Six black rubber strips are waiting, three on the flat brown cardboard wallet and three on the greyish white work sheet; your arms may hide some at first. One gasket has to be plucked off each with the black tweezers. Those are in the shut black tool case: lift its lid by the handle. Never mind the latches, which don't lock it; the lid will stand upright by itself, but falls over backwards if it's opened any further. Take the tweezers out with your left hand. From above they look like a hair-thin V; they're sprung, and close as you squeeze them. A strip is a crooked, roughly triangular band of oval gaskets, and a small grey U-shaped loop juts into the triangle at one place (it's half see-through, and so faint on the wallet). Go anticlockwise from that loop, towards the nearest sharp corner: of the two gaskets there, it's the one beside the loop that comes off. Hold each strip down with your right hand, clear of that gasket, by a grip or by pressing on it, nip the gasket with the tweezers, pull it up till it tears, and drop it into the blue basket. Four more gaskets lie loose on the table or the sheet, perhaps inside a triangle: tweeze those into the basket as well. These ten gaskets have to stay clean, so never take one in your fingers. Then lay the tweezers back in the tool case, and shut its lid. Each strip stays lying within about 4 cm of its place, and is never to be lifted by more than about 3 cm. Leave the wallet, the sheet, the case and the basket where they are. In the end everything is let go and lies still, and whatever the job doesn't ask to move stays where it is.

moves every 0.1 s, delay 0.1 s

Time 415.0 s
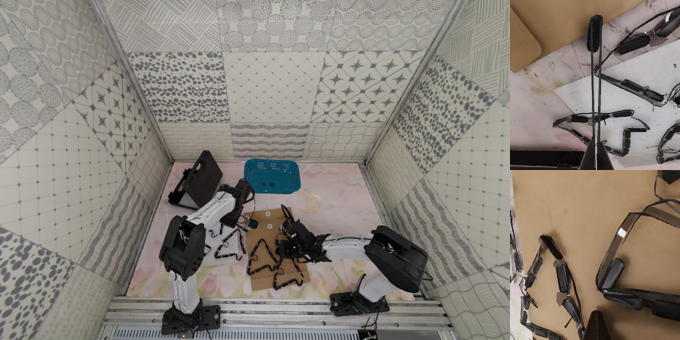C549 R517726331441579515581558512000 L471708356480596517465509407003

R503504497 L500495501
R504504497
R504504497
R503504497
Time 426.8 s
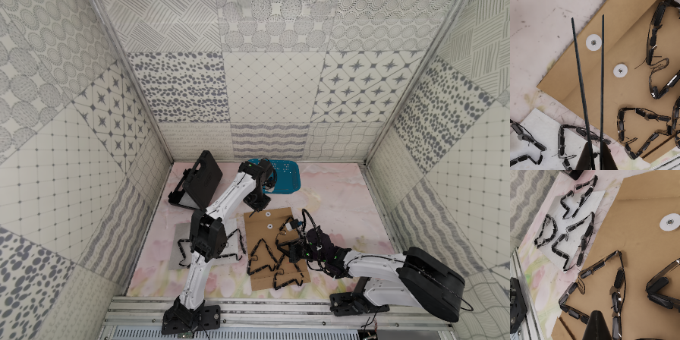C549 R516706331420550532560562551000 L501693355503600493581494441008

R490492527500498498500 L481493414487465508500
R490499523497495496500 L485492418489463503500
R481507513495490495500 L489500419491466499500
R473511506493487496500 L494507419493470497500
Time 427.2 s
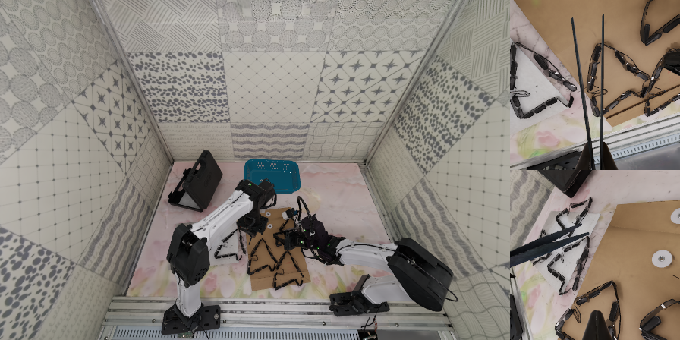C549 R513705341422553533562561549000 L495690328502599484595493470008

R464518495493483496500 L494525427497479497500
R459524487493482496500 L494538435501486498500
R463523483495483496500 L493543456503492500500
R467519479496484497500 L495541472505495502500
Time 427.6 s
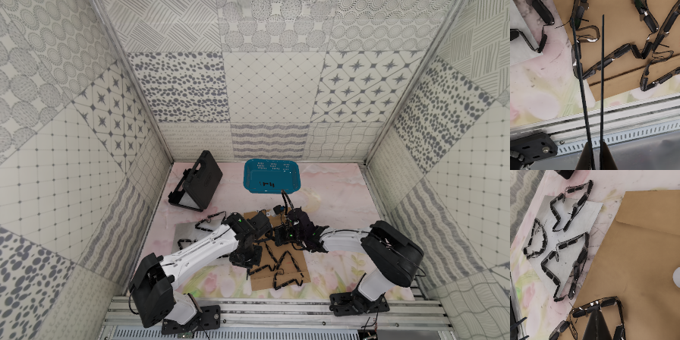C549 R502713342422560518559562552000 L490699303508598484598489483008

R478512483498488499500 L496536488503497505500
R484509487499491500500 L494534495501498508500
R490505490499494500500 L494523499500499508500
R491500493500495501500 L492517500500500508500
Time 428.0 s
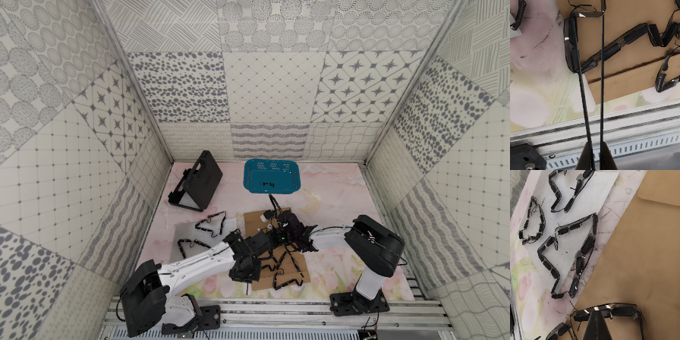C549 R498718339423563511558562554000 L491707300509599487598489486007

R492496495501495502500 L491511498499501508500
R492496495501496502500 L490510497499501508500
R493497494501496502500 L489510496498501508500
R494497495501496502500 L488510496498501508500
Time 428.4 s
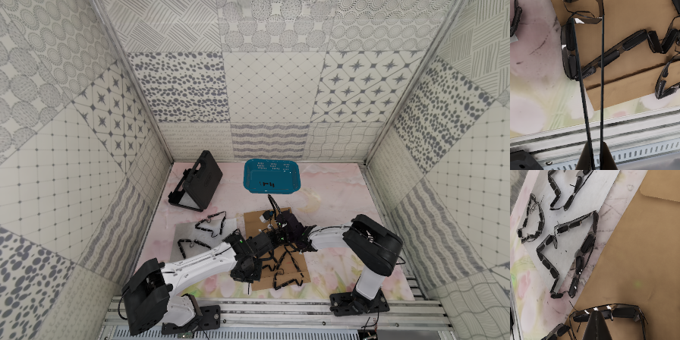C549 R498718338423563510557562554000 L492708300509599488598490485007

R494497496501496501500 L489509496498501507500
R496497498 L491505497498501506500
R497498499 L494502497498501504500
L496500498
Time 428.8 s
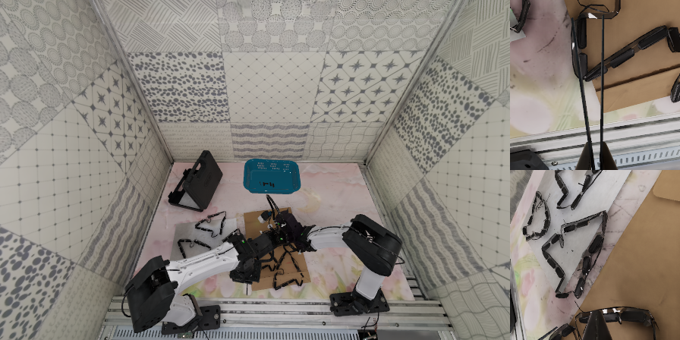C549 R496717337421561509554562557000 L489710300502599486599496485007

R501502499 L499499499
R501502499
R501502499 L501498501
L502499501
